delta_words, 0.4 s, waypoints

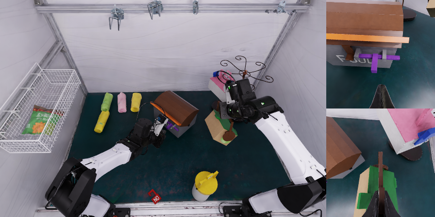R 273 581 491, -1 78 63, 100 -4 6, 9. L 3 730 471, 60 52 61, 72 -1 -69, 0. Camera 875, 0 76 65, 100 0 0

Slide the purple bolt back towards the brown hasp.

R right 50 up 2 tipaway 2 tipleft 3 close 9 L right 7 up 6 away 3 tipaway 1 cw 2 tipright 1
